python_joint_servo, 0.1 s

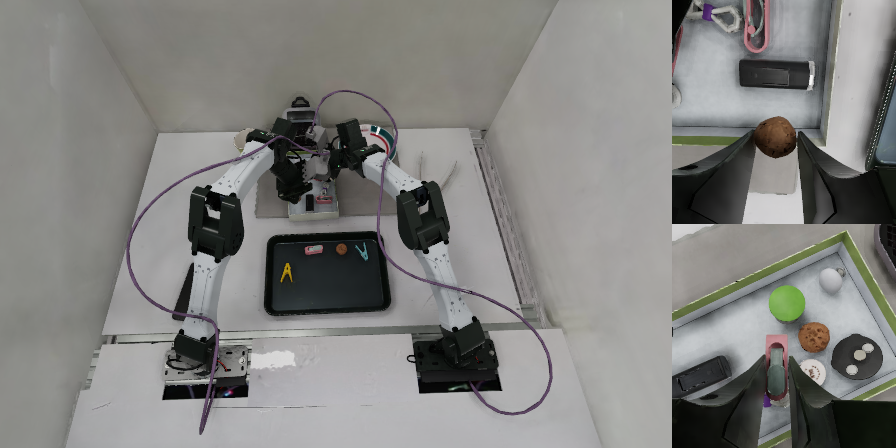R joints 25 146 125 -20 -35 -26, 541 36 74, 31 78 -55, 92 -39 -3, 17. L joints -22 135 124 -65 25 64, 453 91 80, 3 -45 -89, -100 -5 -1, 31. Camera -160 4 969, 50 -2 -87, -3 -100 1
right.servo_j([0.432, 2.541, 2.183, -0.357, -0.616, -0.445])
right.gripper.move(0.017)
left.servo_j([-0.382, 2.361, 2.157, -1.140, 0.438, 1.117])
left.gripper.move(0.031)

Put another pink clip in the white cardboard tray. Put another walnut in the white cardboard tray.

right.servo_j([0.436, 2.586, 2.194, -0.288, -0.647, -0.448])
right.gripper.move(0.000)
left.servo_j([-0.380, 2.391, 2.134, -1.113, 0.477, 1.138])
left.gripper.move(0.014)
